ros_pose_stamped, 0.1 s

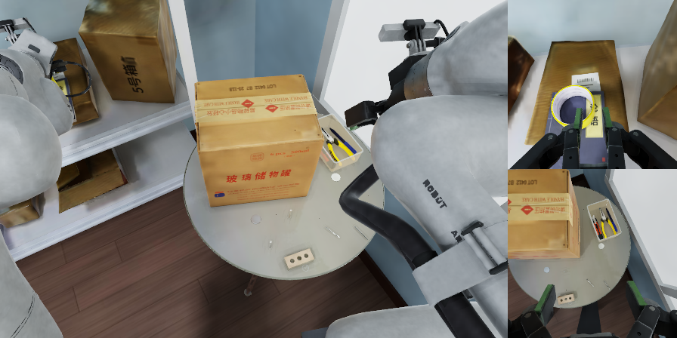R 352 -289 398, 47 -1 -88, -2 -100 0, 91. L 772 421 257, 77 23 -59, 27 -96 -2, 30. Camera 8 2 838, 54 -11 -84, -18 -98 1
right_pose: {position: {x: 0.3519, y: -0.2890, z: 0.3982}, orientation: {x: 0.970, y: -0.011, z: 0.244, w: 0.004}}
right_gripper: {position: 0.0908}
left_pose: {position: {x: 0.7718, y: 0.4210, z: 0.2569}, orientation: {x: -0.885, y: -0.116, z: -0.446, w: 0.070}}
left_gripper: {position: 0.0303}

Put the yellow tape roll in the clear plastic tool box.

left_pose: {position: {x: 0.7896, y: 0.4272, z: 0.2485}, orientation: {x: -0.878, y: -0.127, z: -0.456, w: 0.070}}
left_gripper: {position: 0.0301}
